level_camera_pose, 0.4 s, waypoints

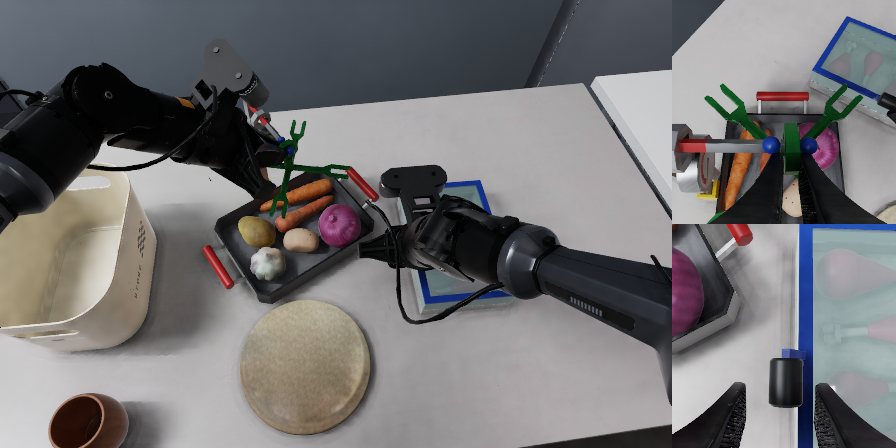R 107 548 310, -4 88 47, 100 -1 9, 38. L -79 412 365, 58 69 42, 58 1 -82, 8. Camera 639, 0 85 53, 100 0 0
R527637328496588547600499509038 L480603341558569542558501418008

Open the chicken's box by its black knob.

R527641330496589546600499509036 L480603341558569542558501418000
